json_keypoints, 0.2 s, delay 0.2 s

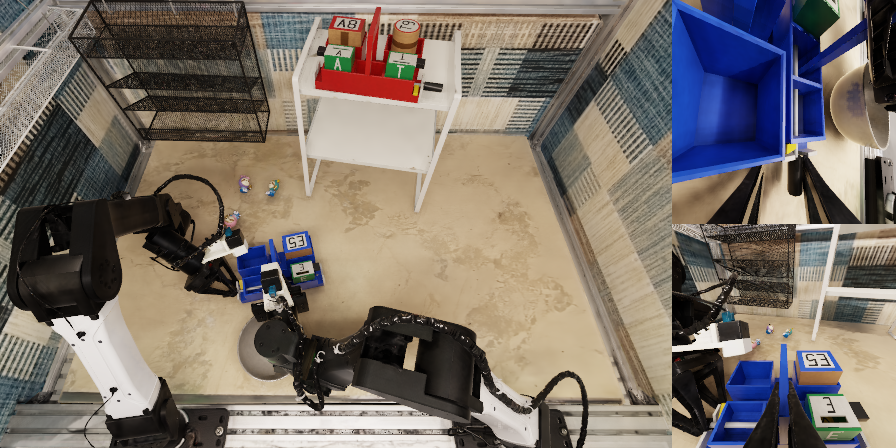R 278 129 97, 97 23 -7, 23 -97 0, 8. L 272 238 25, -29 -66 -70, -83 -19 52, 34. Camera -2 0 744, 52 1 -86, 0 -100 -1
{"right": {"points": [161.7, 101.9, 106.3, 275.0, 142.8, 97.5, 281.4, 115.3, 97.4]}, "left": {"points": [306.0, 316.8, 108.6, 249.2, 232.7, 39.0, 294.0, 242.9, 11.0]}}

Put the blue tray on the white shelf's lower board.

{"right": {"points": [162.9, 102.3, 106.5, 278.1, 136.1, 97.4, 282.2, 116.5, 97.5]}, "left": {"points": [286.5, 311.7, 123.7, 251.1, 237.4, 32.3, 301.9, 248.4, 19.4]}}
